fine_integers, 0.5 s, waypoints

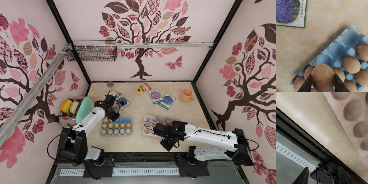R 67 -138 124, 0 0 -100, 70 -71 0, 49. L 280 219 106, 28 -15 -95, -68 -73 -9, 38. Camera -131 43 888, 64 0 -77, -1 -100 -1
6741,-13787,12378,-29087,-11860,-14,4877,28038,21894,10631,28486,-11443,5015,3821

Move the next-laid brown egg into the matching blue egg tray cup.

6804,-13835,12372,-29042,-11870,21,4924,28237,21692,7031,28488,-11477,3119,3268
